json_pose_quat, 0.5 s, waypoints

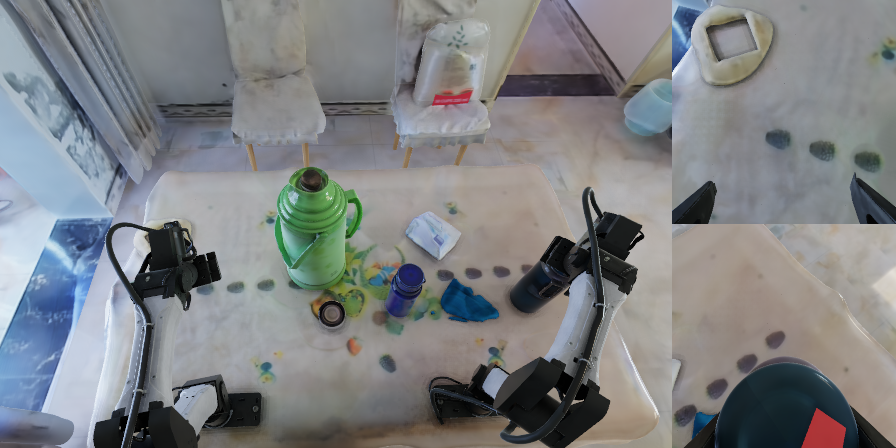R 247 -497 227, 48 -38 -79, -62 -78 0, 72. L 279 357 170, 54 15 -83, 27 -96 0, 91. Camera -122 46 970, 54 -3 -84, -4 -100 1
{"right": {"position": [0.247, -0.497, 0.227], "rotation": [0.106, 0.894, -0.313, 0.304], "gripper": 0.072}, "left": {"position": [0.279, 0.357, 0.170], "rotation": [0.041, -0.947, -0.131, -0.289], "gripper": 0.091}}

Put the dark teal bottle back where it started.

{"right": {"position": [0.247, -0.498, 0.231], "rotation": [0.108, 0.892, -0.312, 0.308], "gripper": 0.092}, "left": {"rotation": [0.042, -0.947, -0.131, -0.289], "gripper": 0.092}}
